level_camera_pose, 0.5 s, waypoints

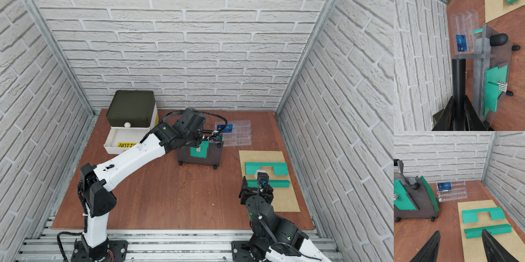R 223 700 325, 10 27 96, 99 1 -11, 60. L 18 639 515, 35 65 68, -7 74 -67, 16. Camera 905, 1 78 63, 100 -1 0
R556675331510527596599501489060 L504660379535565568493574433016

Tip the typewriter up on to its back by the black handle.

R556675331511527596599500489060 L505661380532566568493574433000
